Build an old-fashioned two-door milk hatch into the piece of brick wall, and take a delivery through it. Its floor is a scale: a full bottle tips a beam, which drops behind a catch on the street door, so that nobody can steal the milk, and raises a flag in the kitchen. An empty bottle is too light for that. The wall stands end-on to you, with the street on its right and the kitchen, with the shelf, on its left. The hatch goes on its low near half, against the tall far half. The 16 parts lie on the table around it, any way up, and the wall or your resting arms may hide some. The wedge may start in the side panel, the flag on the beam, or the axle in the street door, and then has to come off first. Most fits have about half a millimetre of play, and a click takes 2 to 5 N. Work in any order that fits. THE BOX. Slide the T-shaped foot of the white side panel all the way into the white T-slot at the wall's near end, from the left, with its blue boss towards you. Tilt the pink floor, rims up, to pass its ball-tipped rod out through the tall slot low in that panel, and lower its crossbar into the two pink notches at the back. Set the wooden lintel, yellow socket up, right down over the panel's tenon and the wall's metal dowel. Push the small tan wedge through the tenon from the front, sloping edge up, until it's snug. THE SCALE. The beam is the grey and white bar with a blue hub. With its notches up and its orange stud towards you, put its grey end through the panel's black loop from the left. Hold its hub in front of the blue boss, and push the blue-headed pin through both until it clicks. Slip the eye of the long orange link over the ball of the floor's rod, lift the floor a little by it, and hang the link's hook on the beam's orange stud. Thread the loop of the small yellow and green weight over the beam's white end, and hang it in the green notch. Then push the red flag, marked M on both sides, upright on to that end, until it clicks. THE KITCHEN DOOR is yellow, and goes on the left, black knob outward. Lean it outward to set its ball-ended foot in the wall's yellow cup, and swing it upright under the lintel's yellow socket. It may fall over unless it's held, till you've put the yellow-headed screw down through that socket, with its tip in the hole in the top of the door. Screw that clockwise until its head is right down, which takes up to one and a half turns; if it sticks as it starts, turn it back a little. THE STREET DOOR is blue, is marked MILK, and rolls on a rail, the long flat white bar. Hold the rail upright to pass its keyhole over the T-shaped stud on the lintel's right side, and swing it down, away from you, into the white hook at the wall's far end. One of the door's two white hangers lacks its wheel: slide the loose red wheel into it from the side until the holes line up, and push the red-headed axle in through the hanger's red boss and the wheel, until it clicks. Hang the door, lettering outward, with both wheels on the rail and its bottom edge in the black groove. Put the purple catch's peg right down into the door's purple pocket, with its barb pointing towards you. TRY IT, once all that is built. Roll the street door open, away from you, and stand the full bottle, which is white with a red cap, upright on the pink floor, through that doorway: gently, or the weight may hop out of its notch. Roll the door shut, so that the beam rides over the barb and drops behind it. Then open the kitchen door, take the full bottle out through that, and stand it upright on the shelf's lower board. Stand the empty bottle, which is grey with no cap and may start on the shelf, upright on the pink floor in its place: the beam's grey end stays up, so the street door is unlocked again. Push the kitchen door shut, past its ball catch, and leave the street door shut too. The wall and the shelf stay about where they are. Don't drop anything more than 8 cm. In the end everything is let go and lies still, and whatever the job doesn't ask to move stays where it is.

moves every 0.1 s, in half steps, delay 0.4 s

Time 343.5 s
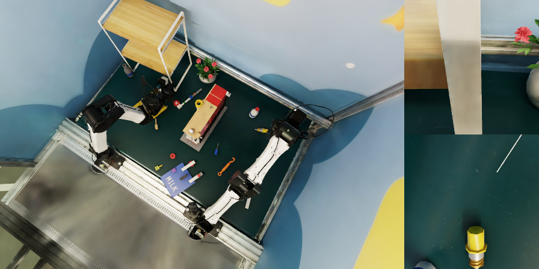C578 R591721302526594523483528406043 L461727371548509587588497452013

L502500499
hold
hold
hold
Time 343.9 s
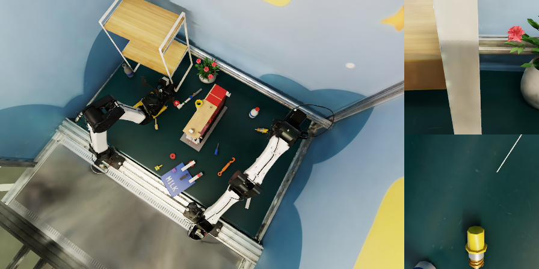C578 R591721302526594523483528406043 L462727370550509586586498450013

hold
hold
hold
L496500505500498500514
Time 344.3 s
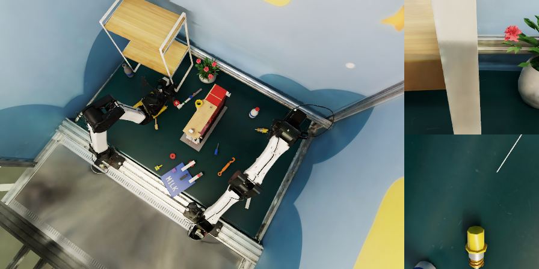C578 R591721302526594523483528406043 L463727370551509585586498449013

L494500506
L493500507498496497519
L484498512489488483508
L481498515485486476505
L477496517483484473500
L477496517485482472500
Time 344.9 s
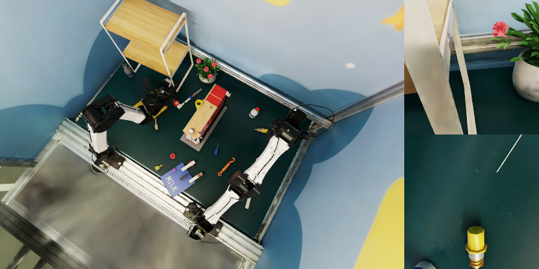C578 R591721302526594523483528406043 L464727369555509583583507445026

L477496517485482472500
L477496517485484472500
L479496516485484472500
L479498516485484476500
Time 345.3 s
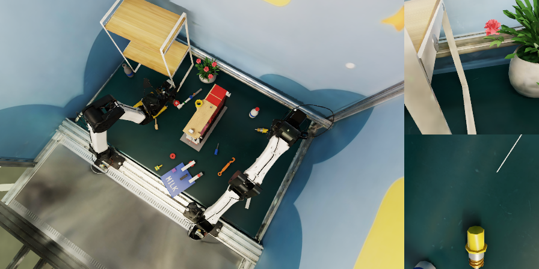C578 R591721302526594523483528406043 L465727368557510582581513442034

L481500515487486480500
L481500512489488483500
L486502509491492486500
L490502506495494492500
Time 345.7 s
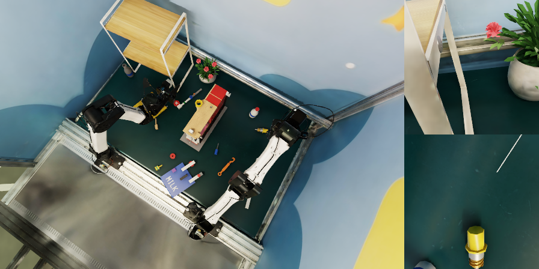C578 R591721302526594523483528406043 L466727368557509582581510442034

L495502503497498495500
L498504501
L499504498
L499504498
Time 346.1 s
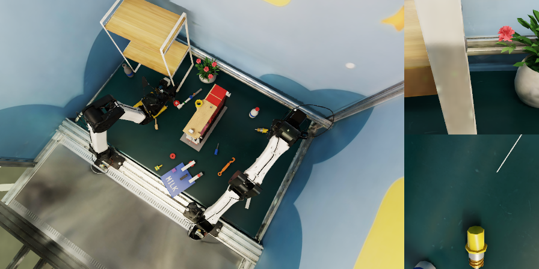C578 R591721302526594523483528406043 L464726370553508584585501447034

L499506498
L499506498
L499506498
L499506498
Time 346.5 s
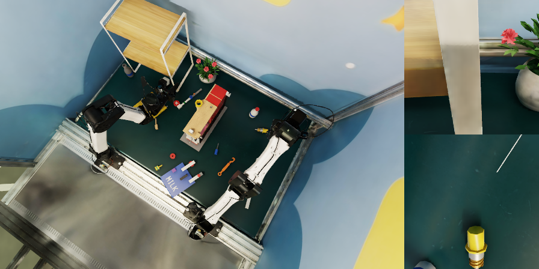C578 R591721302526594523483528406043 L464726370552508585585498448034

L497506499
L497506499
L497506499
L499506498
L500504500
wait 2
L492498484
L483492466502500499500
L467488445502502499500
L457468435504504495500
L472450449506504491500
L465444486508504490500
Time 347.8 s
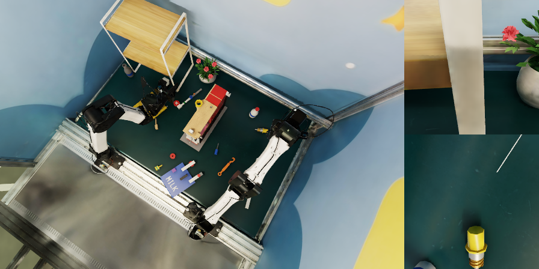C578 R591721302526594523483528406043 L462728369552510585585499448034

L452450518506504491500
L443464526502504496500
L434464535
L441464530503506498500
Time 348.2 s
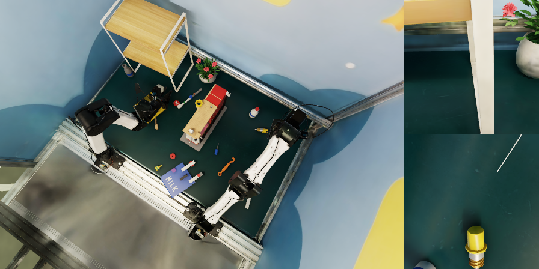C578 R591721302526594523483528406043 L455730361553513584584501446034

L447472524500508500500
L443476526498506501500
L443478526498506501500
L445478525498506501500
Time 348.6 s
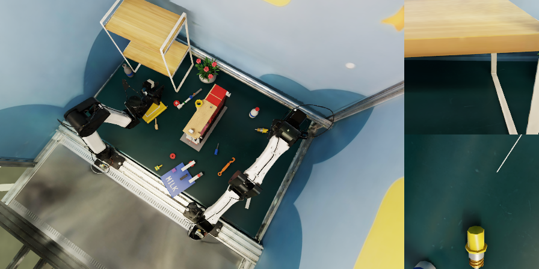C578 R591721302526594523483528406043 L444724366552510585585499448034

L442480528498506501500
L442480528498506501500
L443478526498506501500
L444474528500504500500
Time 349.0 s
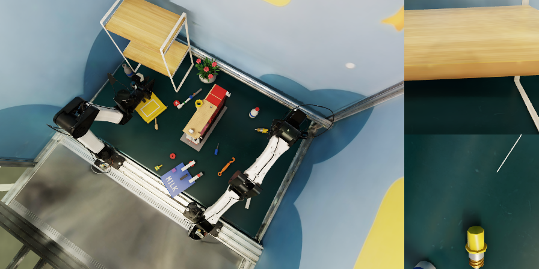C578 R591721302526594523483528406043 L432720372551509586586499449034

L449468528502504499500
L456464528504502500500
L467462526
L486466516504504500500
